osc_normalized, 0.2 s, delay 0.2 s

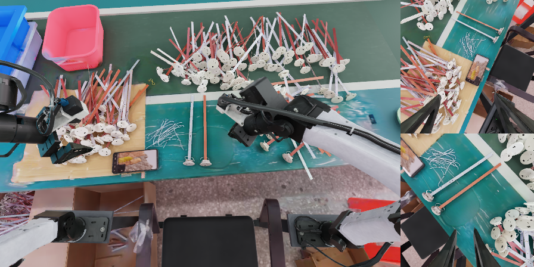R 291 -96 132, 21 40 -89, 81 -58 -6, 26. L 239 321 218, 25 -46 -85, -86 -50 1, 91. Camera 49 3 708, 37 1 -93, 2 -100 0

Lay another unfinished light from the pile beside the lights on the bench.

[0.090, -0.109, 0.029, 0.013, 0.025, -0.229, 0.42, 0.000, 0.000, 0.000, 0.000, 0.000, 0.000, -1.00]
